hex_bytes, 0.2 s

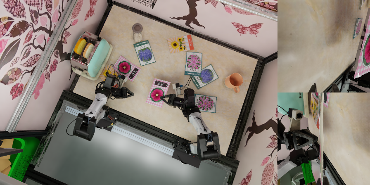R 143 1306 176, -88 39 28, 36 92 -16, 3. L -51 1348 205, 83 56 -5, 55 -83 -3, 20. Camera 1421, 0 99 16, 100 0 0

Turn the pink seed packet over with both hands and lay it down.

83F7D569E95D867821FFF82E8FE8776FC7D27EEB65
